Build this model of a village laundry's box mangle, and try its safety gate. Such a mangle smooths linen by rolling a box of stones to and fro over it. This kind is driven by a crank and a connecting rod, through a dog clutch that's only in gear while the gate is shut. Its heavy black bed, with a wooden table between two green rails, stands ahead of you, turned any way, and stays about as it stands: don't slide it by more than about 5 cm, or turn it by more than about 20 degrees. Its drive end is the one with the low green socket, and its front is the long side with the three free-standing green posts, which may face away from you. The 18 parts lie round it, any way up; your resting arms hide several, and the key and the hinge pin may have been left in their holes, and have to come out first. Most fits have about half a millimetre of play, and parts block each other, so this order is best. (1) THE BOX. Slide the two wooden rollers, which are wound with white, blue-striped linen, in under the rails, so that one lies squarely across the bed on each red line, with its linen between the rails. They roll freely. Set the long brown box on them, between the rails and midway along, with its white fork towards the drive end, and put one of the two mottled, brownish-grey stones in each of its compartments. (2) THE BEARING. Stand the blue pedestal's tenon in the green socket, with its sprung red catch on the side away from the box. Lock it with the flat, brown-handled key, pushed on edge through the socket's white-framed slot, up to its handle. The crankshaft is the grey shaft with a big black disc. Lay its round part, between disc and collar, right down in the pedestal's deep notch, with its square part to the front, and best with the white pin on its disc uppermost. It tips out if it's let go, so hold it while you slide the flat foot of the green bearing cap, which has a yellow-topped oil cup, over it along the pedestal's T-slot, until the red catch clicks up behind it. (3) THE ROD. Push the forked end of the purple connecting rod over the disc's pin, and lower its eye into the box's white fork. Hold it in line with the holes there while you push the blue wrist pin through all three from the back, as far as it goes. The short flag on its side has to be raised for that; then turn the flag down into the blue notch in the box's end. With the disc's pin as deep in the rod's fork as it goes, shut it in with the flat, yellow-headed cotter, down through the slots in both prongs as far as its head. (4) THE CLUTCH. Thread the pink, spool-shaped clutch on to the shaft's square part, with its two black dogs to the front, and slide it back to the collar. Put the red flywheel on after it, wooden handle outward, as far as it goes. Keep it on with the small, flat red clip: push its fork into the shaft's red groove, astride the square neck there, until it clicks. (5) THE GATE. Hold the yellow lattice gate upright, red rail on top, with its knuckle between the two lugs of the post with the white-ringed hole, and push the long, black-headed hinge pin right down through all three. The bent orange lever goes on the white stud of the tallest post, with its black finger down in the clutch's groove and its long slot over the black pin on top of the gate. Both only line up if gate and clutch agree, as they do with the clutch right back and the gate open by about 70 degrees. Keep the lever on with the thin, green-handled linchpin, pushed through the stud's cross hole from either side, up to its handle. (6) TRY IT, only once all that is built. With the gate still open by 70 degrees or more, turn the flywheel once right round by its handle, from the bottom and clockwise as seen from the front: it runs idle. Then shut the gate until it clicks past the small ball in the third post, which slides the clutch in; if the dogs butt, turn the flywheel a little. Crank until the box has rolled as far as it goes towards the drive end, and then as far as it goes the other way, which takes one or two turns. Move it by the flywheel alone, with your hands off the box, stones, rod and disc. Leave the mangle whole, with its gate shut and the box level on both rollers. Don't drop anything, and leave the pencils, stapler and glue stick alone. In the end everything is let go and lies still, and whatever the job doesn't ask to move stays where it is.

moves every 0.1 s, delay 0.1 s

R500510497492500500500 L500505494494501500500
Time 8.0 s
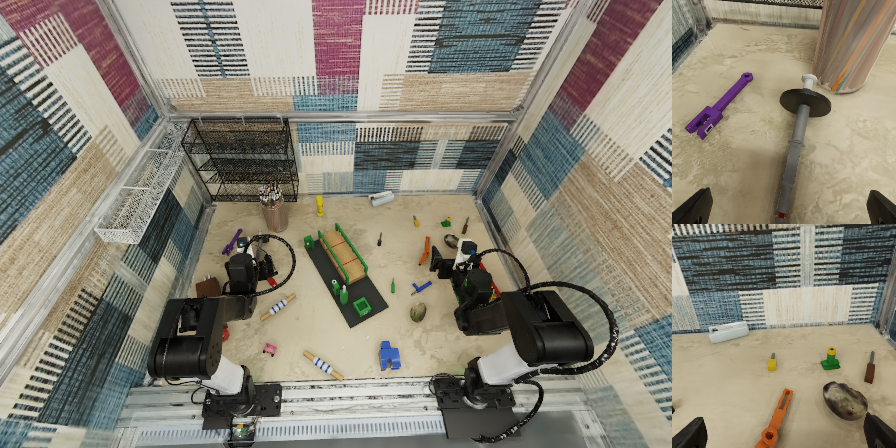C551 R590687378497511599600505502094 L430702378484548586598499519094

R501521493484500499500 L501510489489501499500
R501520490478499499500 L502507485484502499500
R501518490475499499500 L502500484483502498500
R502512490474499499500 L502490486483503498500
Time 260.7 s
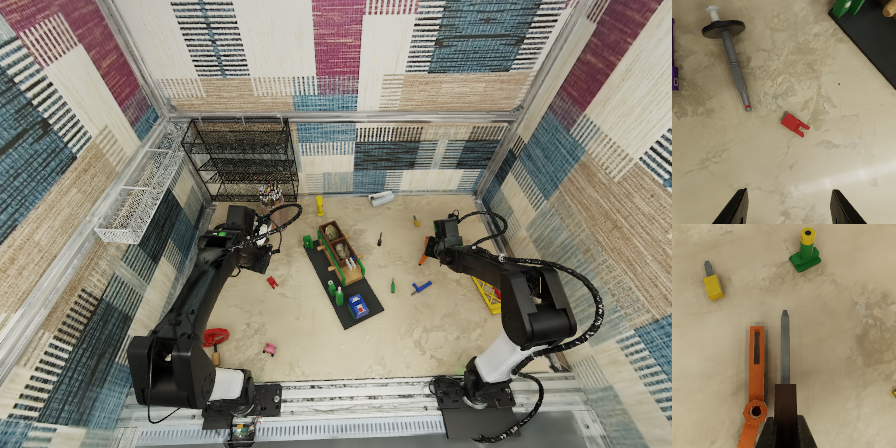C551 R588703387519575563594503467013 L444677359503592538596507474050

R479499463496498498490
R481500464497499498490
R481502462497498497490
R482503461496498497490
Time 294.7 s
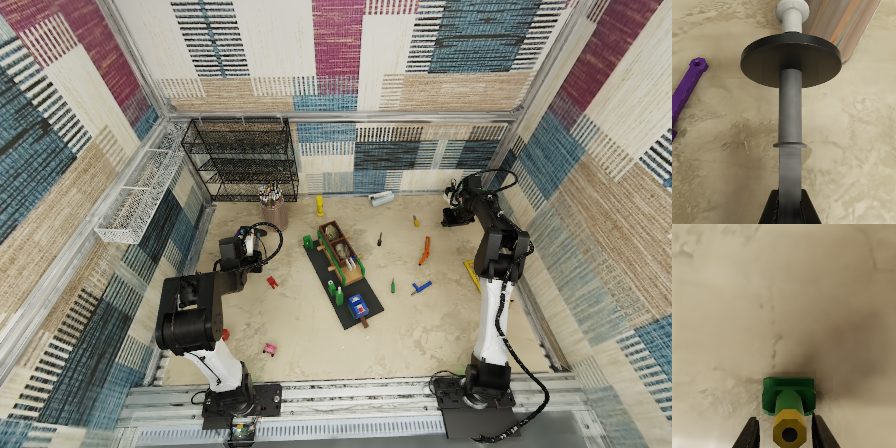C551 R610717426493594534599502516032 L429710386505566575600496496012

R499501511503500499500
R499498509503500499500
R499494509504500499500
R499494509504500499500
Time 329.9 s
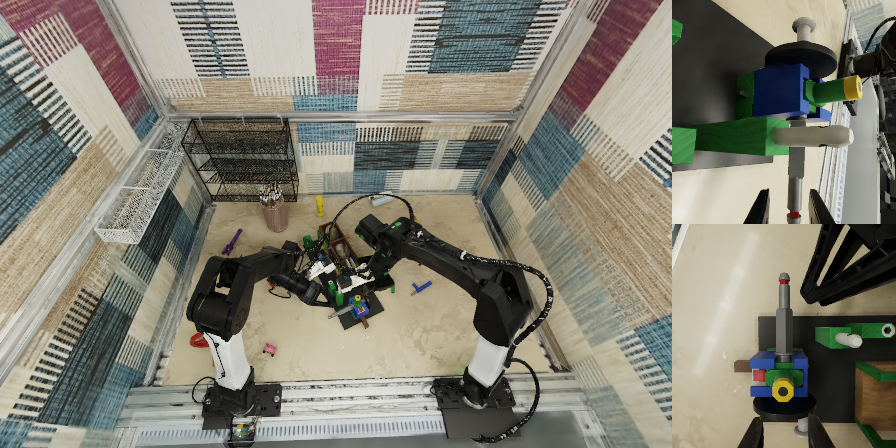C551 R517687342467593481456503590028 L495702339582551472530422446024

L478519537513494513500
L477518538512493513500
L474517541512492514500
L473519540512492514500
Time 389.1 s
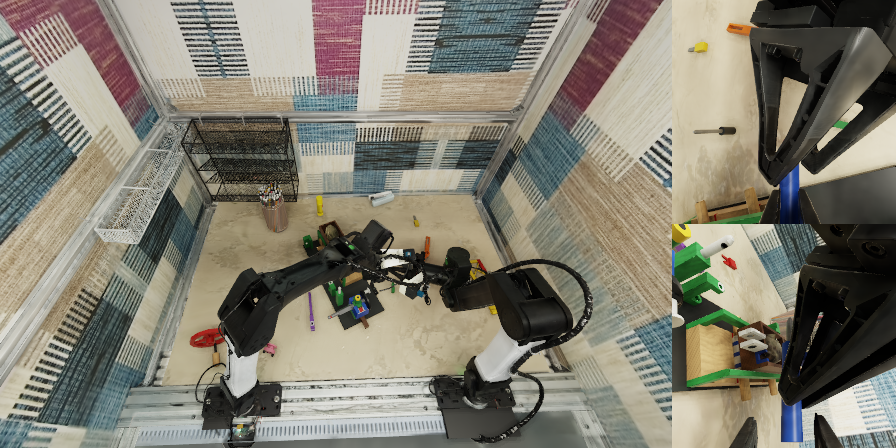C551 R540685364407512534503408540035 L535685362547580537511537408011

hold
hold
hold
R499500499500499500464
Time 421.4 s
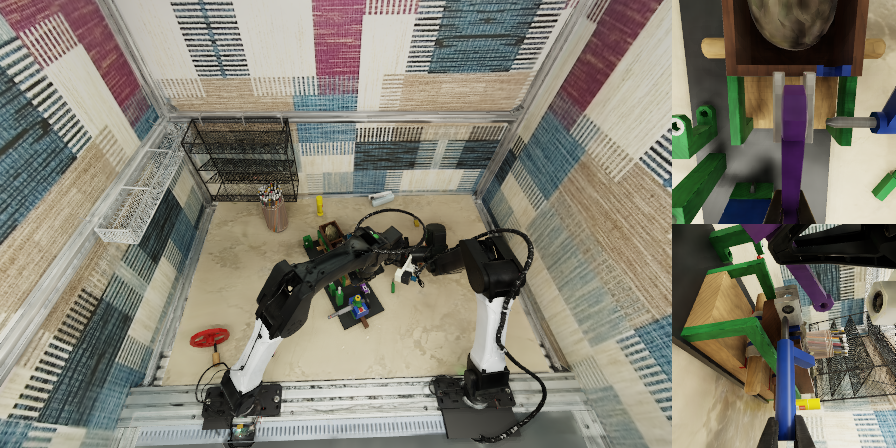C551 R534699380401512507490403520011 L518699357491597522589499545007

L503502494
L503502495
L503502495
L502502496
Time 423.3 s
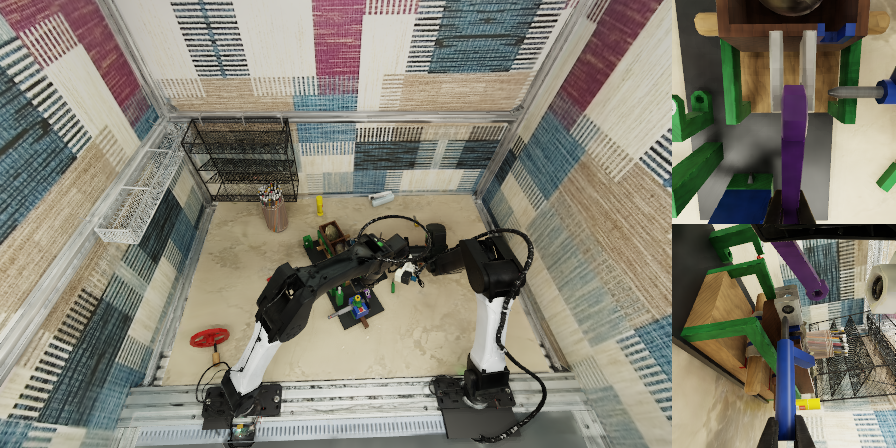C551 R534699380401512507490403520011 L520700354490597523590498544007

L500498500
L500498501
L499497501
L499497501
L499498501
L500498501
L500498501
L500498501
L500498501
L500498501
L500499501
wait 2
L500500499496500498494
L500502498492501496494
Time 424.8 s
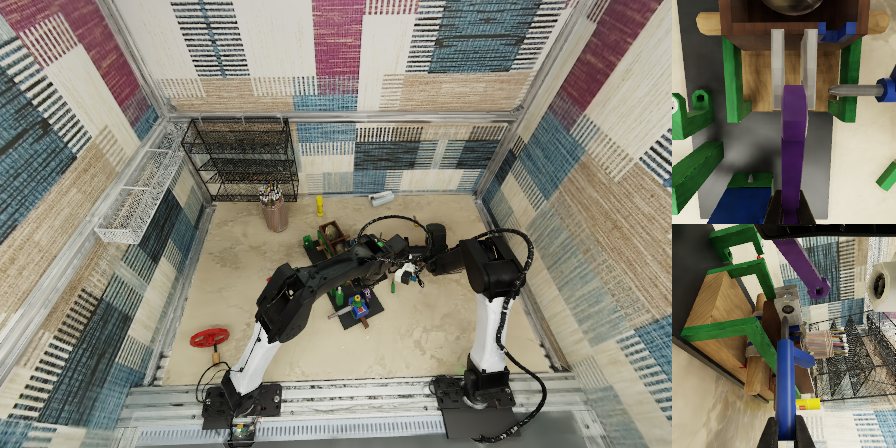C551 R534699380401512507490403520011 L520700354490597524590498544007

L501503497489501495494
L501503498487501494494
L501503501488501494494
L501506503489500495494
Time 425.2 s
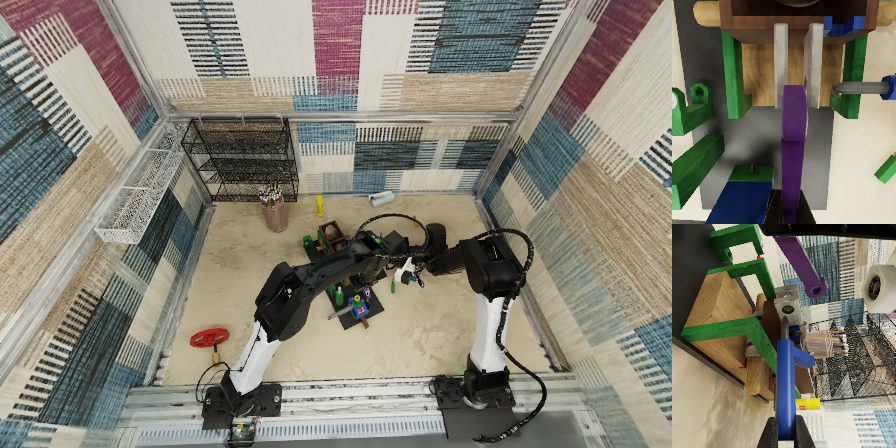C551 R534699380401512507490403520011 L519699353494598518589498545007

L502509502491501497494
L503510500493501498494
L504513499494502499494
L504514499495502500494
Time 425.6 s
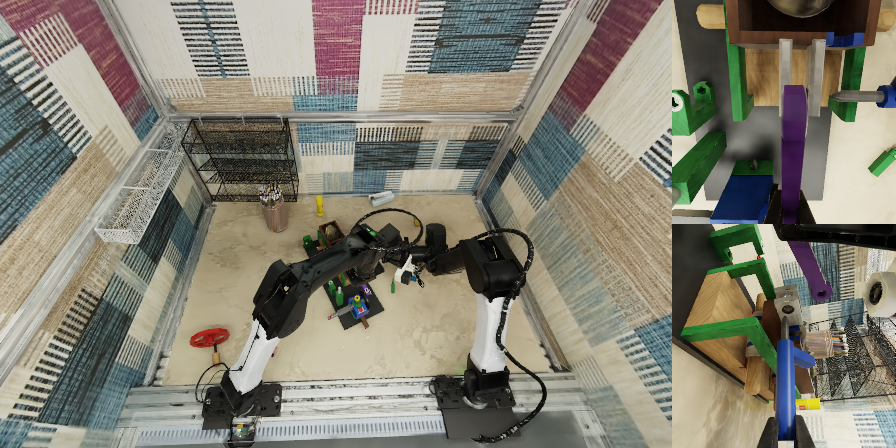C551 R534699380401512507490403520011 L519697354497599513589496546007

L504513500495502500494
L503513500495501500494
L503512500496501500494
L501509500497500500494
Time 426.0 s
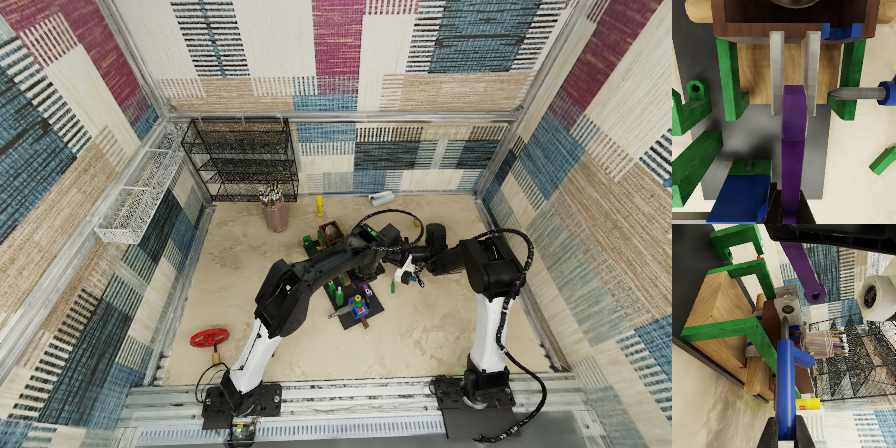C551 R534699380401512507490403520011 L520699354498599510589498545007

L501505500
L501503500
hold
hold
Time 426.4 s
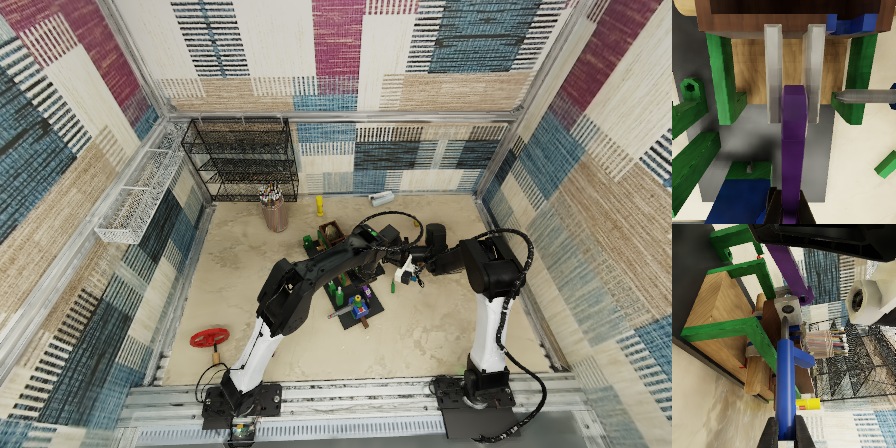C551 R534699380401512507490403520011 L520701354498600509589498545007

hold
hold
L500502499496501498494
L501503497492502497494
L500504499491501496494
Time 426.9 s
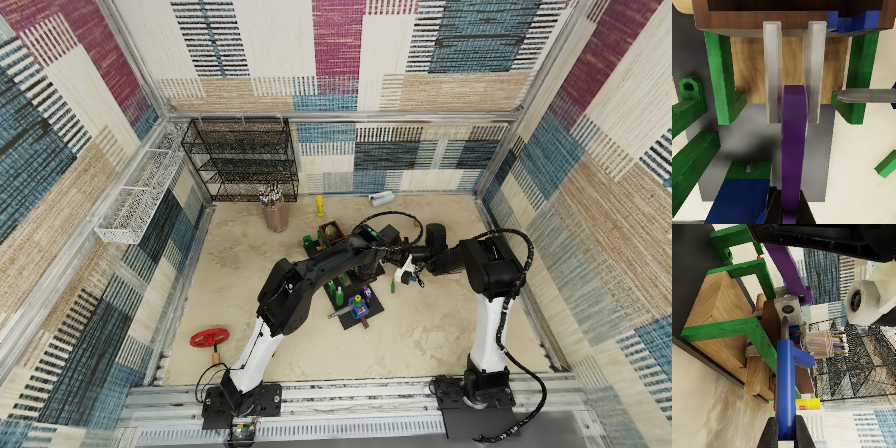C551 R534699380401512507490403520011 L520701354499600506589498545008

L499503502492501496494
L500502500495501497494
L500500499497501498494
L501499497
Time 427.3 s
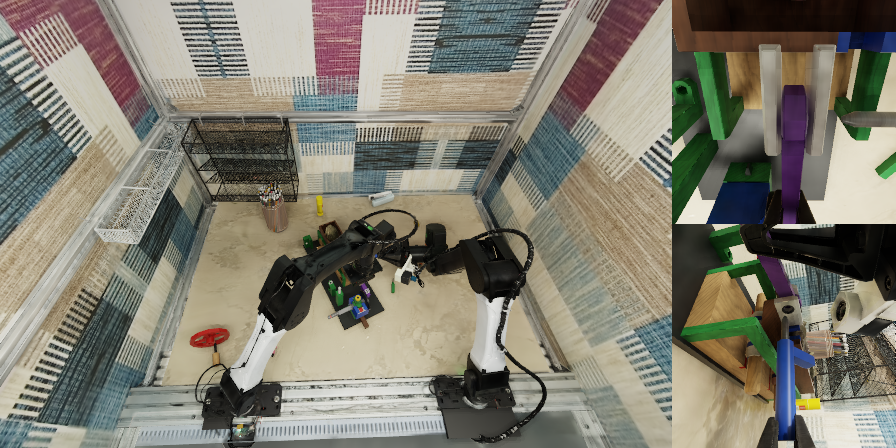C551 R534699380401512507490403520011 L520702355502600500589498545007

L501499498
L500499498
hold
hold
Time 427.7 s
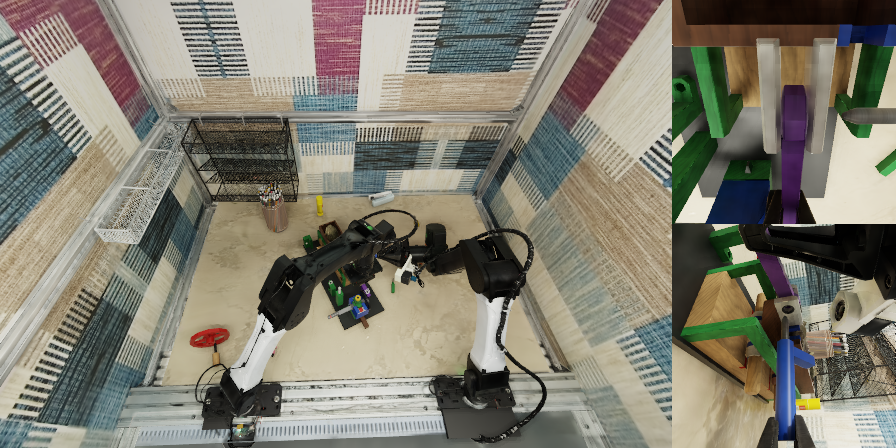C551 R534699380401512507490403520011 L520702354502600499589498545007

hold
L501500498498500499494
L501501498496500498494
L501500498496500498494
hold
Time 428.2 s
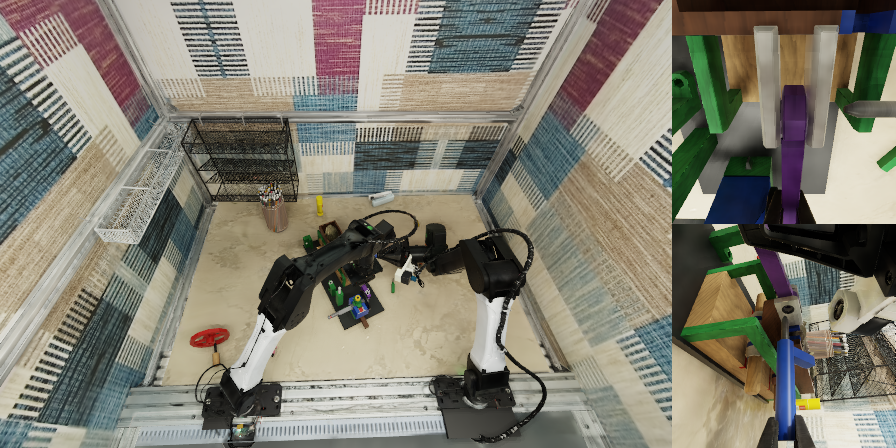C551 R534699380401512507490403520011 L520702354504600497590498544007

hold
hold
hold
hold
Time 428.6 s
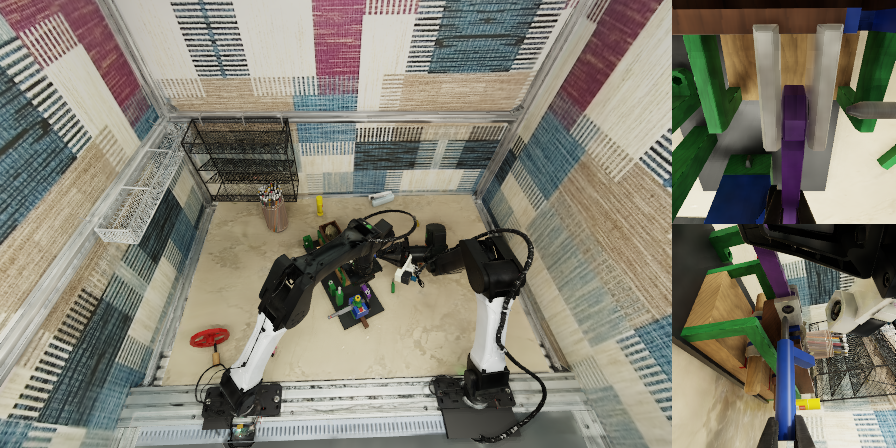C551 R534699380401512507490403520011 L520702353504600495590498544007

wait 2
R498499499
R495499498501501501490
R493500497
R492500497500500500490
R493501498
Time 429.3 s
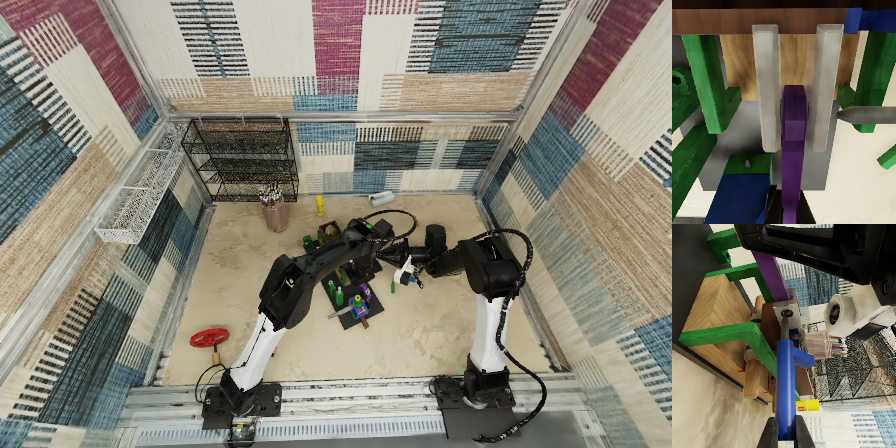C551 R533698379401511508490402519011 L520702353504600495590498544007

R495502498
R497502499
R497502499
R498502499
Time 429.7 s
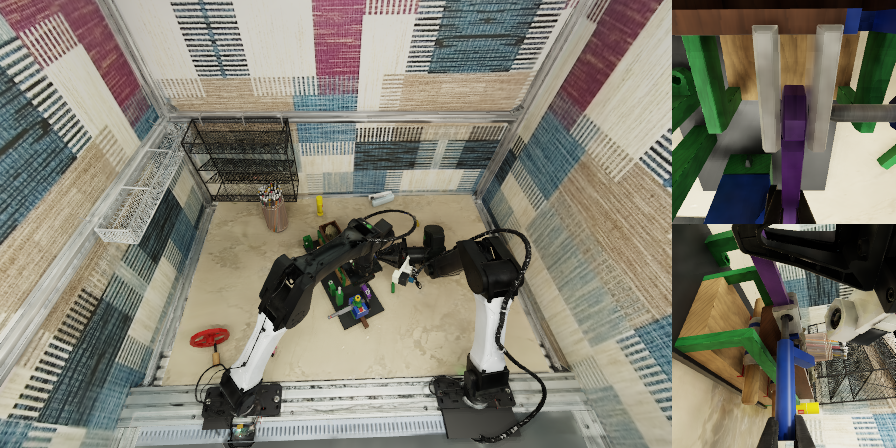C551 R532699379401512508490402519011 L520702353504600495590498544007

R498502499
R498502499
R498502499
R499502499
R499502499
R500502499
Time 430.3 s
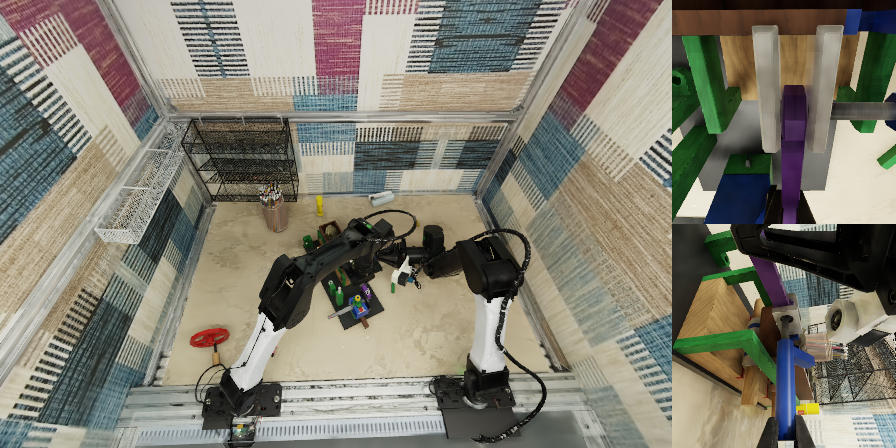C551 R532699379401512508490402519011 L520702353504600495590498544007

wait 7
R498501499
R497500499
R495500498
R494500497
R495500497
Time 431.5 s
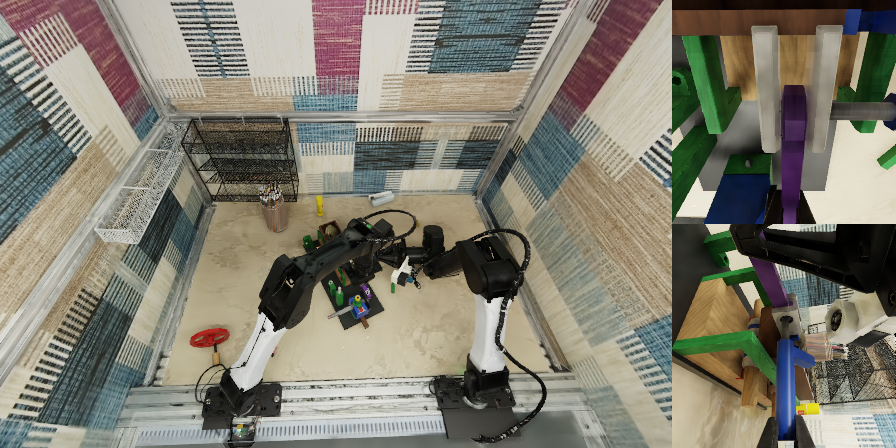C551 R531698379401512508490402519011 L520702353504600495590498545007

R496501498
R497501498
R497501498
R497501498
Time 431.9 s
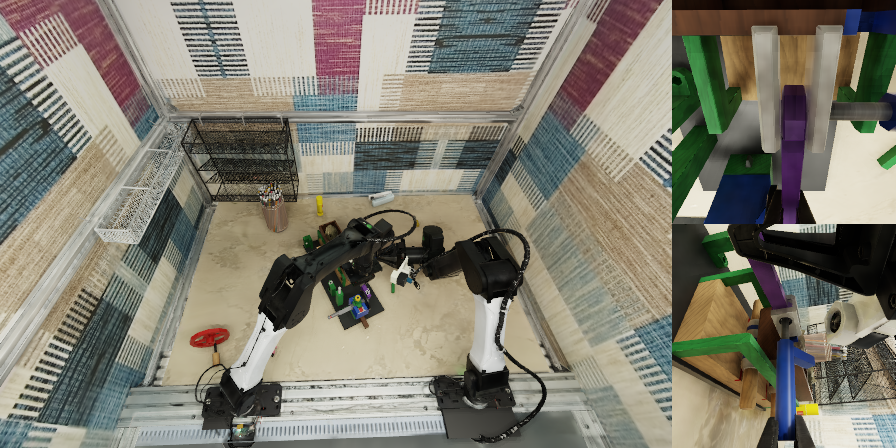C551 R531698379401511508490402519011 L520702353504600495590498545007

R497501498
R498501498
hold
hold
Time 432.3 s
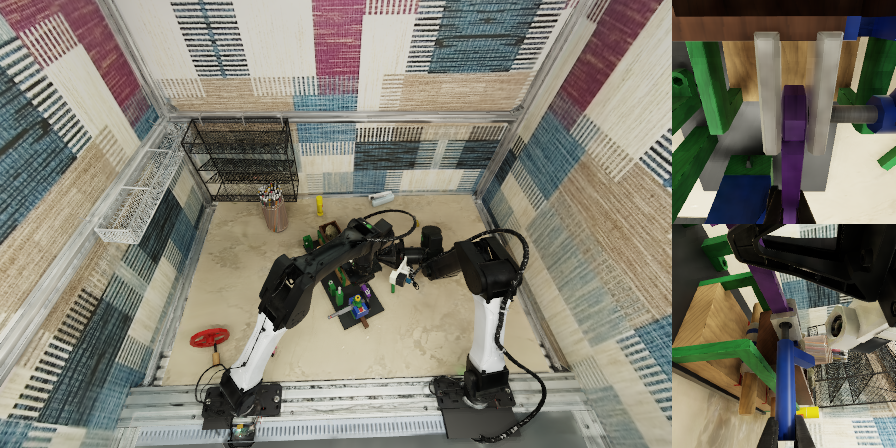C551 R530698379401512508490402519011 L520702354504600495590499545007

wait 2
R498501500
R495500499
R493500498
R490500497
R491500497
R490501496
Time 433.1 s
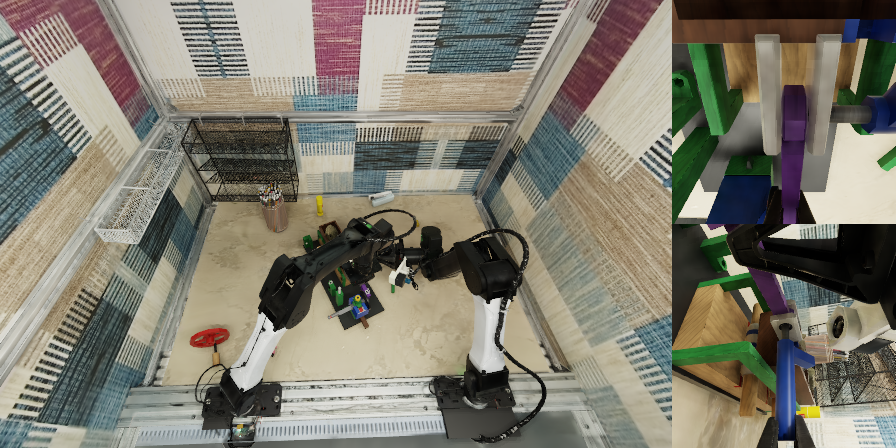C551 R529698378401512508490403520011 L520702354504600496590499545007

R489502494
R493502496
R496502497
R497502498
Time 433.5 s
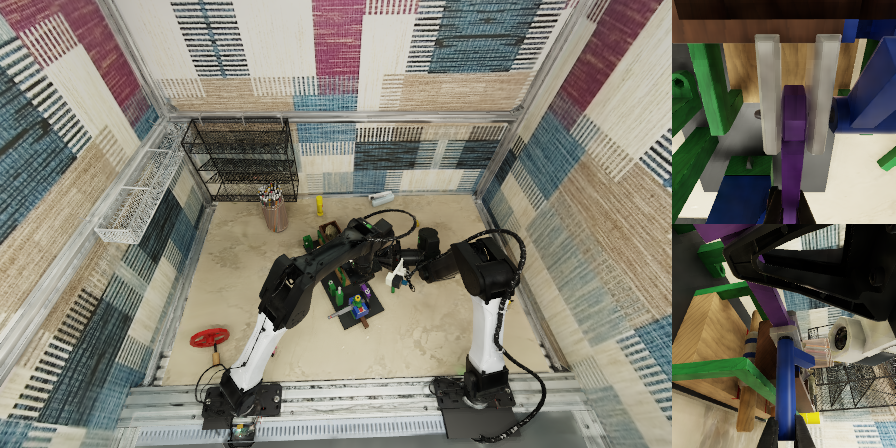C551 R527698377401512508490402519011 L520702354504600496590499545007

R498502498
R498502499
R498502499
R498502499
R499502499
R499502499
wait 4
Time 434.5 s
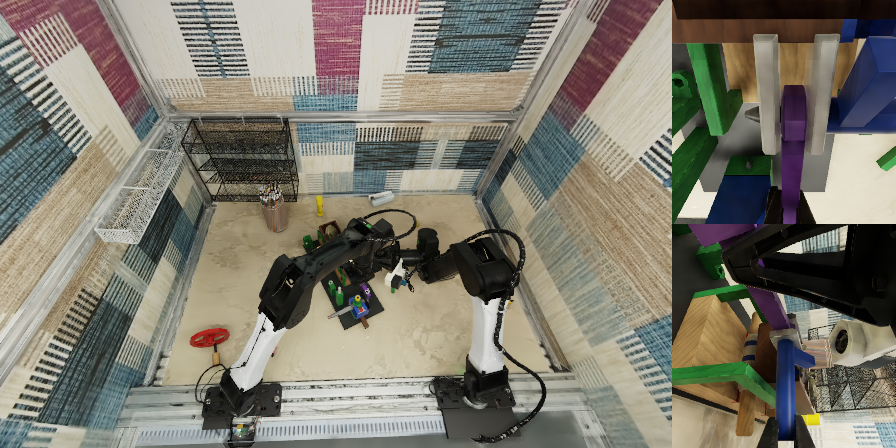C551 R526698377401512508490402519011 L520702354504600496590499545007

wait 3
L500501500500500500514
L500501500500500500514
L500501500500500500512
L498501500
L497501499
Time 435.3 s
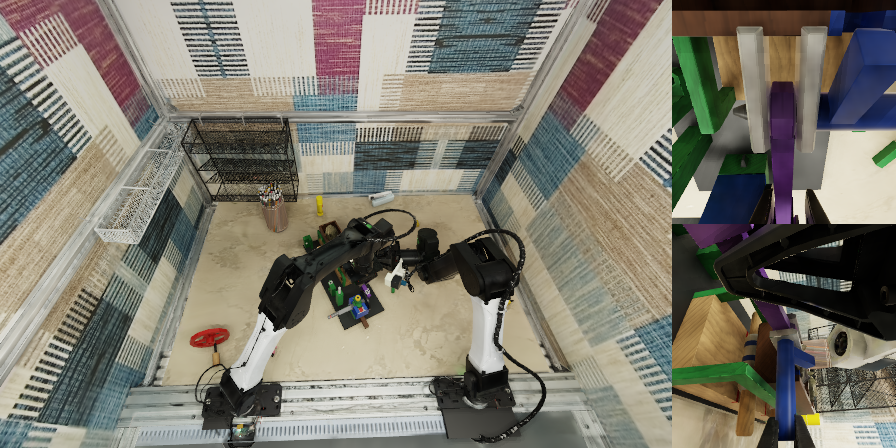C551 R526698377401512508490402519011 L521702354506600495589497545020

L497501499
L493491496499500503500
L489480494497500505500
L493470498499500503500
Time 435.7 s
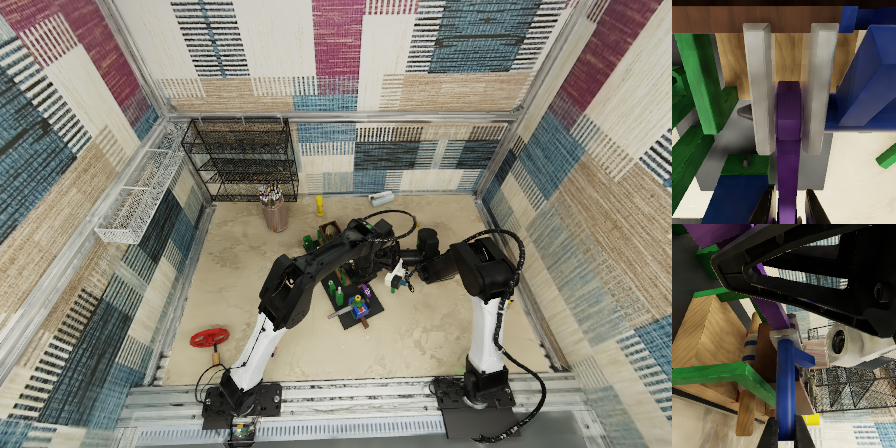C551 R526698377401512508490402519011 L520701353504600494589499545020

L499463504502500500500
L499474503
L496486500
L494496498
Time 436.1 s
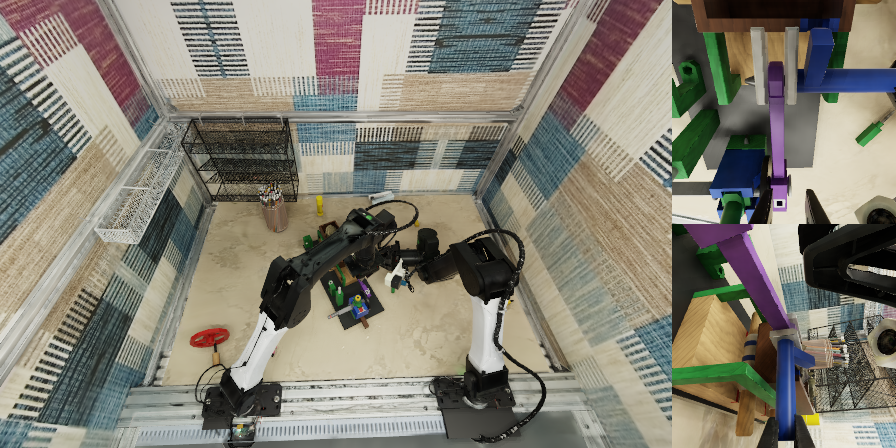C551 R526698377401512508490402519011 L521693354506600496589496545020

L495498499
L496497501
L497495501
L498495502
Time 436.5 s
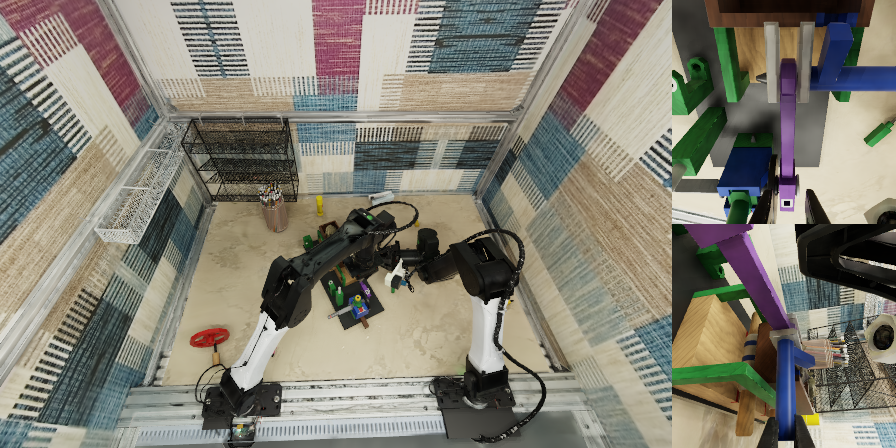C551 R526698377401512508490402519011 L520693353504600494589499545020

L498496502
L499498501
hold
hold
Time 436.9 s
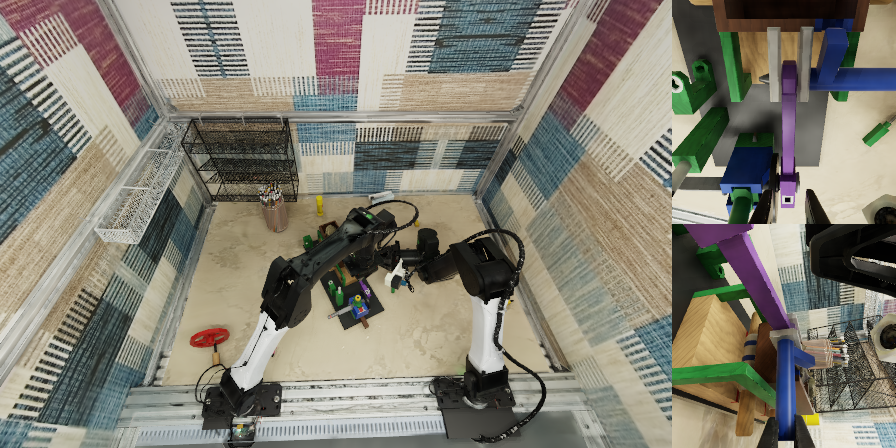C551 R526698377401512508490402519011 L520692354504600495590499545020

hold
L490494510503499497500
L480489520505498495500
L480488519506498495500
L477478521509498493500
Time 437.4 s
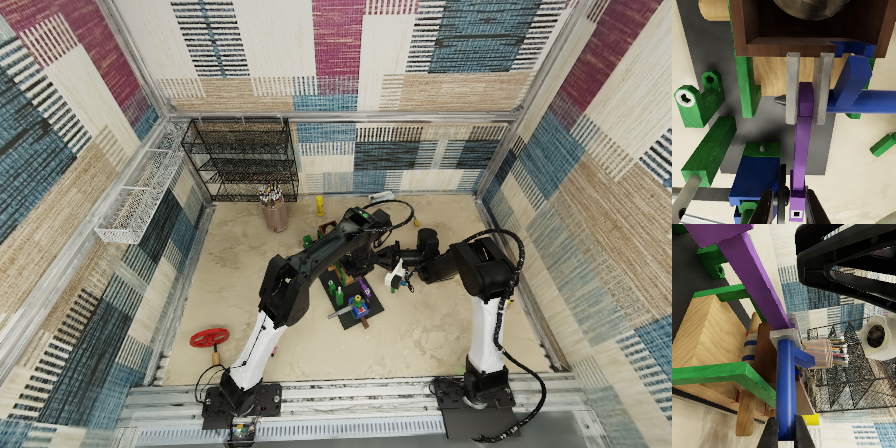C551 R526698377401512508490402519011 L514694357503600495588500547020

L476472519510498492500
L472470519511497492500
L479475517509498493500
L476478516510498494500
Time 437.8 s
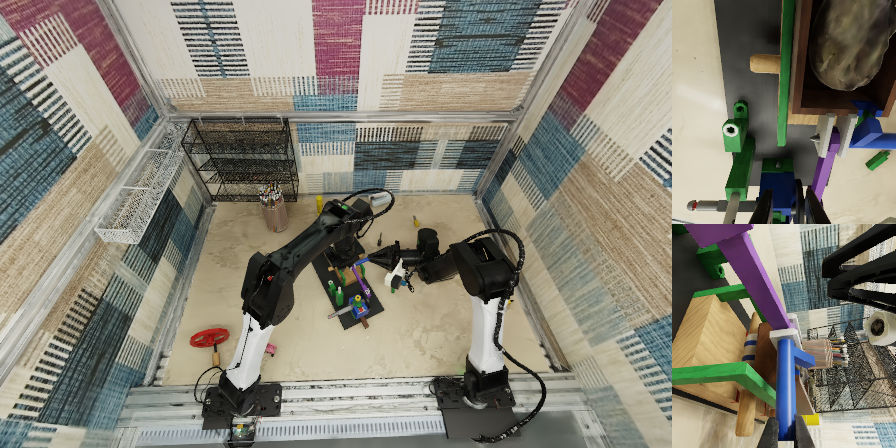C551 R526698377401512508490402519011 L504688363508600501586493551020

L474481514510498495500
L466481513510497495500
L474479513510497495500
L473478513511497495500
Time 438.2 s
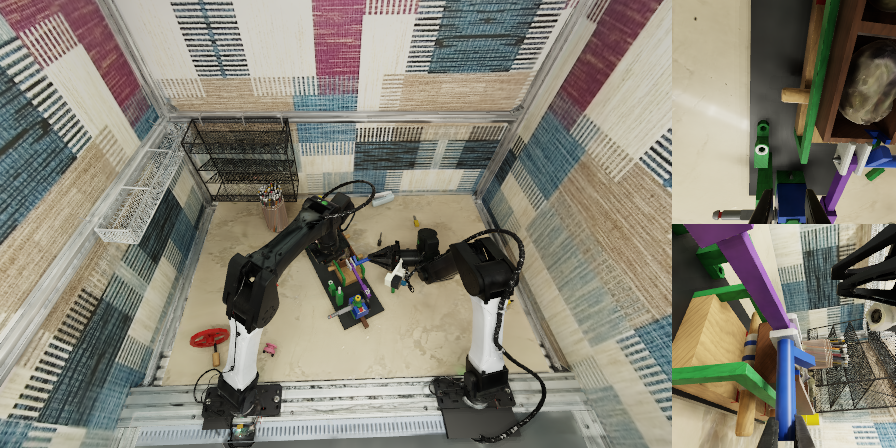C551 R526698377401512508490402519011 L494685366509599506583489555020

L472480510511497496500
L465482508511497496500
L472483509510497496500
L471482508512497497500
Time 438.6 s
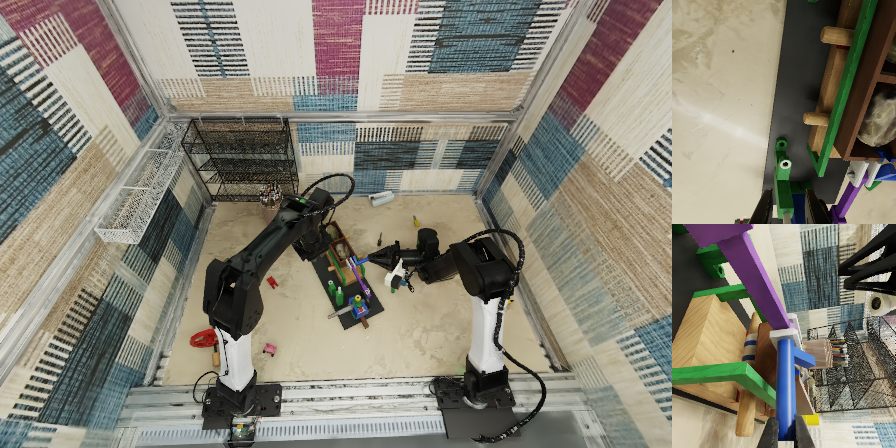C551 R526698377401512508490402519011 L484683367510599511580485558020

L471483506513498497500
L464484503513497498500
L471484506512497497500
L471484506513497498500
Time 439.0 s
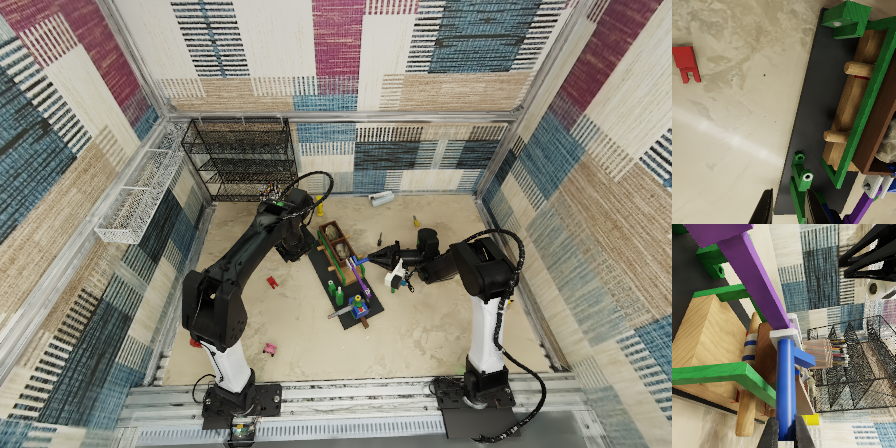C551 R526698377401512508490402519011 L471680366510598519576480562020

L470487503513497498500
L463489498512496499500
L471487501512497499500
L475487500512497500500
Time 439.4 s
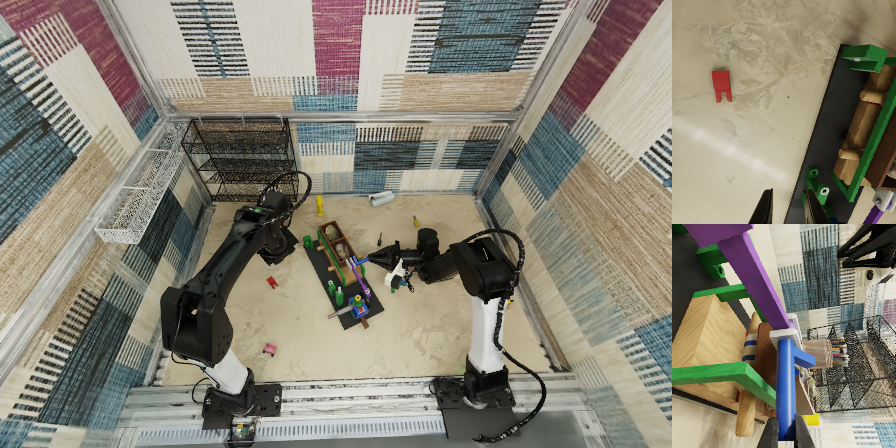C551 R526698377401512508490402519011 L459678365508596525572477565020

L478490499512498500500
L476493496511497500500
L476492498511497500500
L483490502510498500500
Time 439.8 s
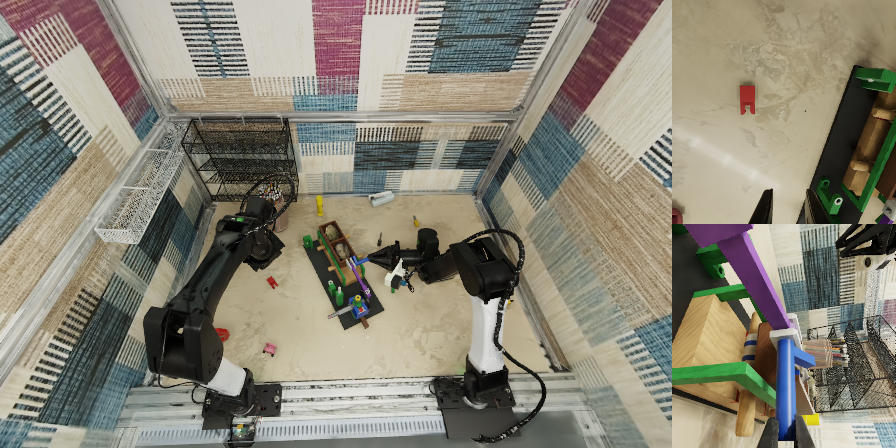C551 R526698377401512508490402519011 L451678361506595531569474567020

L489492502509499500500
L492494501508499500500
L493495500507499500500
L493494500507499500500
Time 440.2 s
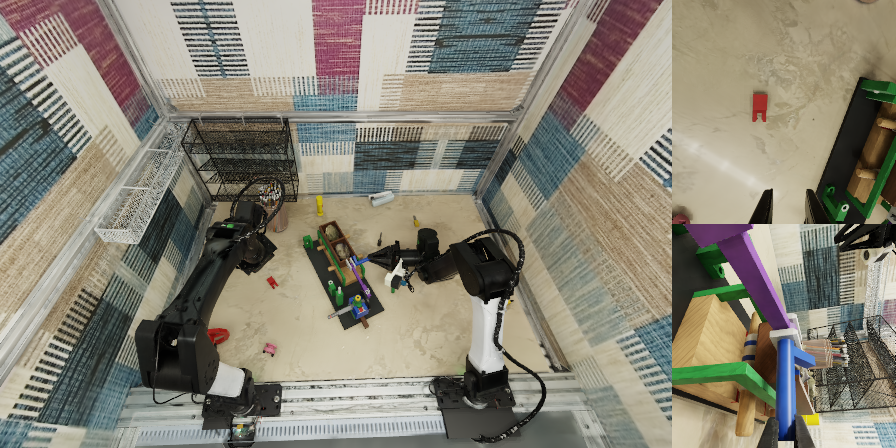C551 R526698377401512508490402519011 L448678360505594533568473568020

L493493502507499500500
L493494501507499500500
L493494501506499500500
L496494502506499500500
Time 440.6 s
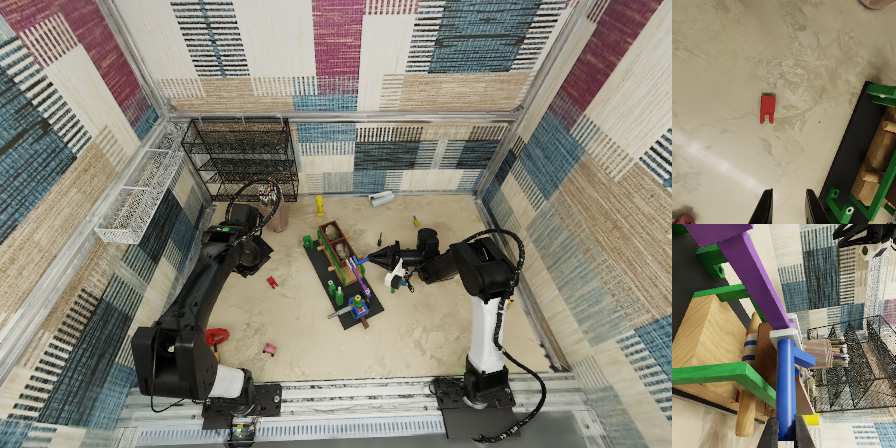C551 R526698377401512508490402519011 L445678358504594533567473569020

L498493504506500500500
L500494504506501500500
L500494504506501500500
L500494504506501499500
L500494505506500499500
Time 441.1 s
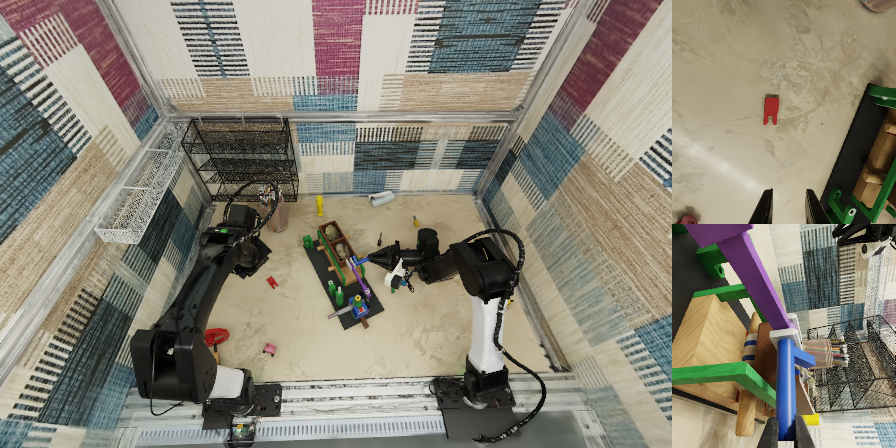C551 R526698377401512508490402519011 L445678358504594534567472569020

L501494505505500499500
L502496504504500499500
L502499502
L502500501
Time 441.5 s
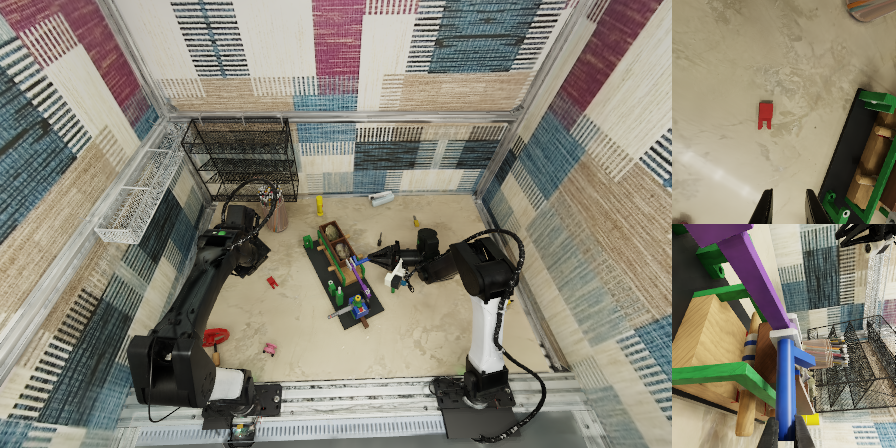C551 R526698377401512508490402519011 L444677359504592539566469568020

hold
R501505498492500497490
R502509495485501494490
R502511494480502491490
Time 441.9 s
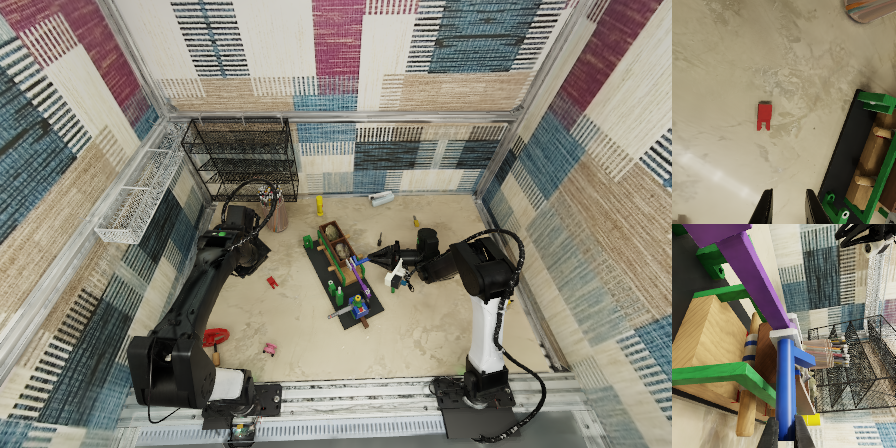C551 R526699377401513507489403522011 L444677359504592539566469568020

R503512492477502489490
R503512491476502488490
R503511490475502488490
R503510490476502487490
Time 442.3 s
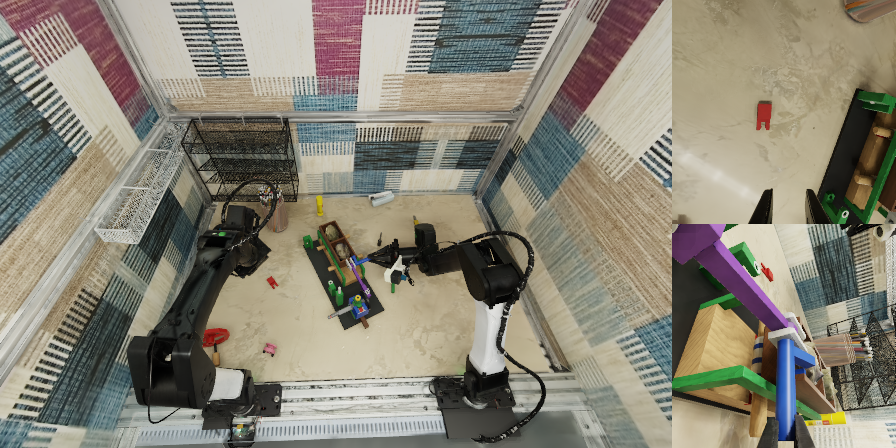C551 R526699377402522505482410539011 L445677359504592539566468568020

R504509489476501487490
R504508490476501487490
R504507489477501487490
R504506490478501487490
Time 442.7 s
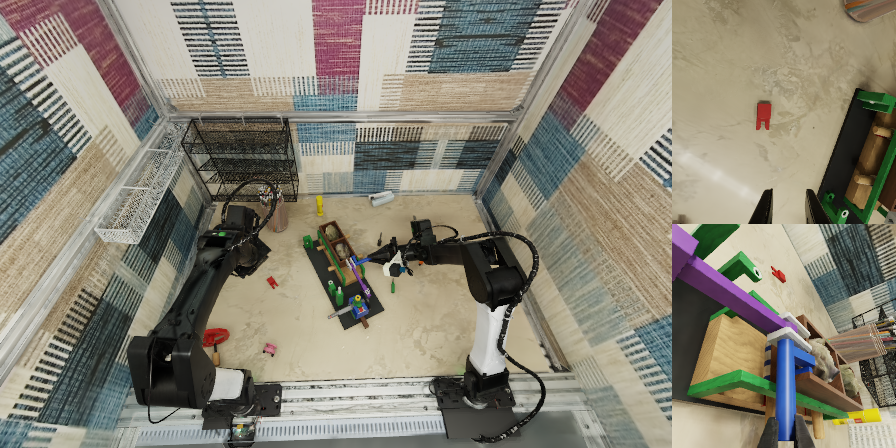C551 R526699377405531500475421555011 L445677359504592539566468568020

R503505490478501487490
R503504492481501489490
R503502495483500490490
R504502496489501493490
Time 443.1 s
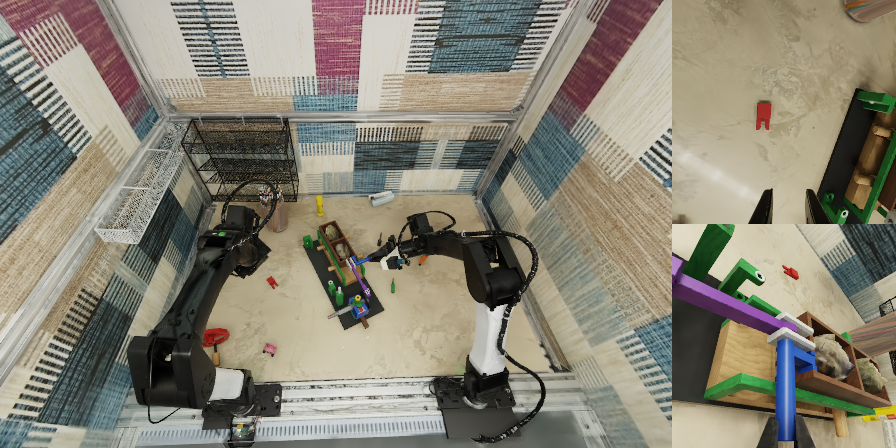C551 R526699377408538496468431565011 L445677359504592539566468568020

R505501496492501496490
R507502492493502497490
R507502491493502497490
R508502488492503497490
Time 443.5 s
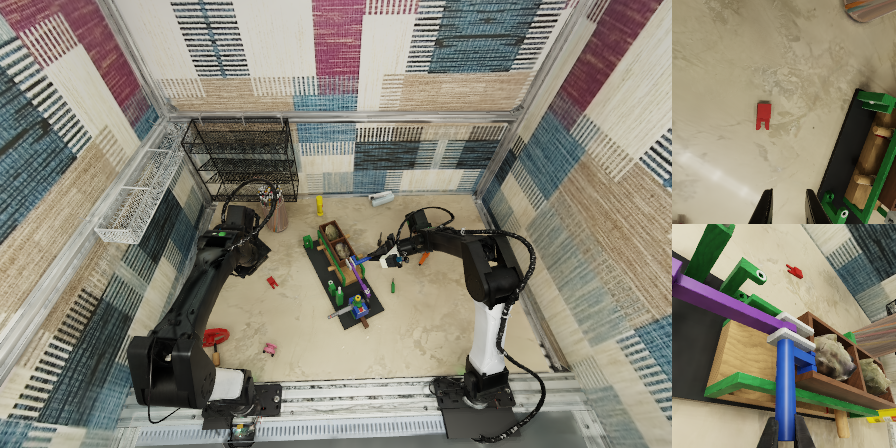C551 R526699378409540494466432565011 L445677359504592539566468568020

R510502486492503497490
R509502486492503497490
R508502489492502497490
R507502491492502497490
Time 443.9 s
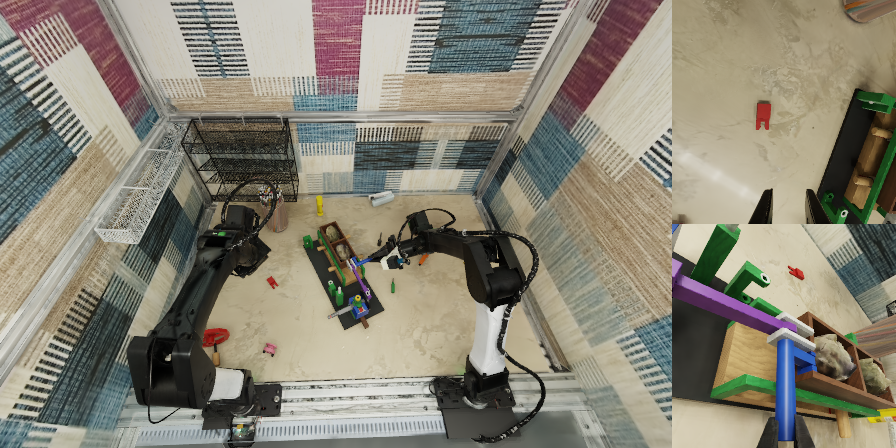C551 R527699376409540494466432565011 L445677359504592539566468568020

R507502491492502497490
R507502492492502497490
R507502492492502497490
R507502492492502497490
R507502492492502497490
R507502492492502497490
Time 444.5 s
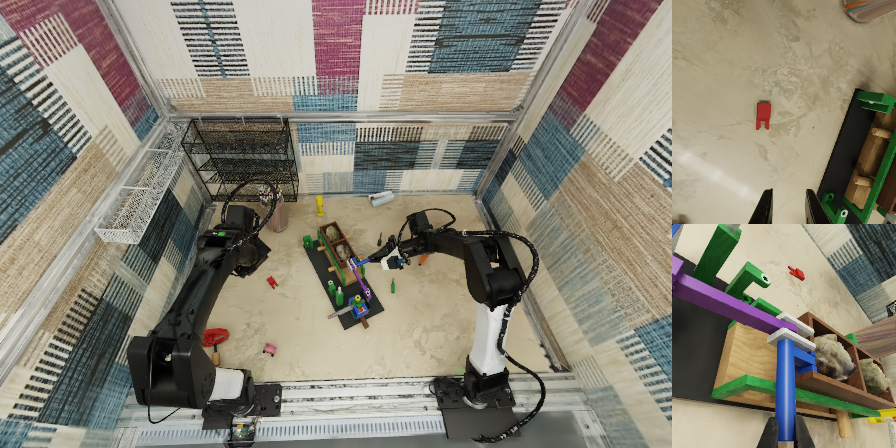C551 R527699376409540494466432565011 L445676359504592539566468568020

R507502492492503497490
R507502492492503497490
R507502492492503497490
R506502492492502497490
